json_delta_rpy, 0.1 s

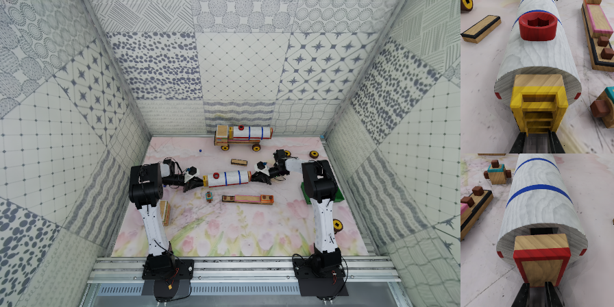R 419 -72 19, -7 91 -40, 100 8 1, 13. L 392 208 21, 11 -91 -41, -99 -12 1, 20. Camera -112 59 894, 63 -1 -78, -1 -100 0

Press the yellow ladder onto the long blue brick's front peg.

{"right": {"grip": 0.14}, "left": {"position": {"x": -0.3, "y": 0.5, "z": -0.2}, "rotation": {"roll": 0.0, "pitch": 0.2, "yaw": 0.2}}}
